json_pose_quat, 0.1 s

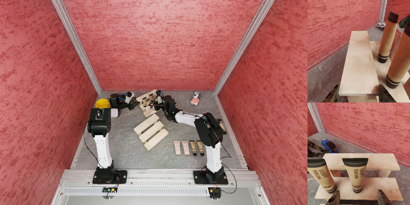R 497 35 162, 77 55 -31, 58 -82 -1, 50. L 525 179 118, 54 -81 -20, -83 -55 -1, 51. Camera -120 50 894, 63 -1 -78, 0 -100 1
{"right": {"position": [0.497, 0.035, 0.162], "rotation": [0.181, -0.772, -0.244, -0.558], "gripper": 0.050}, "left": {"position": [0.525, 0.179, 0.118], "rotation": [0.296, 0.683, -0.368, 0.557], "gripper": 0.051}}

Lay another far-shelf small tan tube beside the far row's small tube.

{"right": {"position": [0.498, 0.042, 0.173], "rotation": [0.186, -0.758, -0.241, -0.577], "gripper": 0.051}, "left": {"rotation": [0.297, 0.683, -0.368, 0.557], "gripper": 0.043}}
